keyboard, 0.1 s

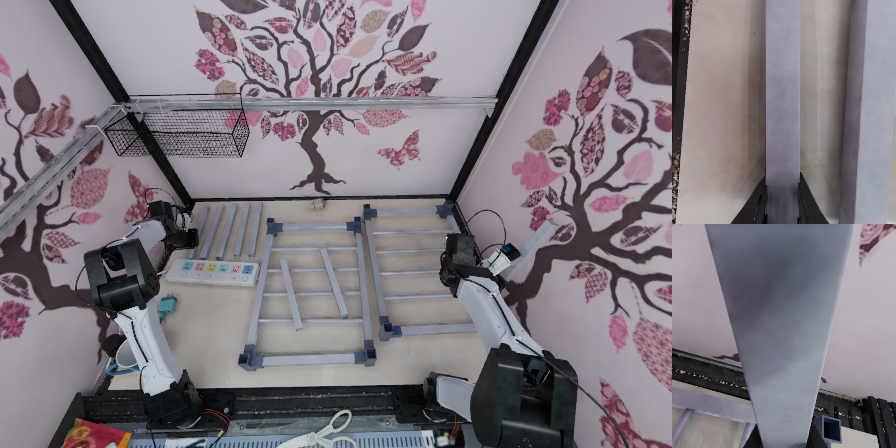R 434 621 317, 90 42 12, 22 -20 -95, 20. L -542 783 564, -3 90 43, 100 -1 9, 20. Camera 798, -1 77 64, 100 1 0

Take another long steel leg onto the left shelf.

R> d8 f1 s15 e2 l1 x20 L> x20
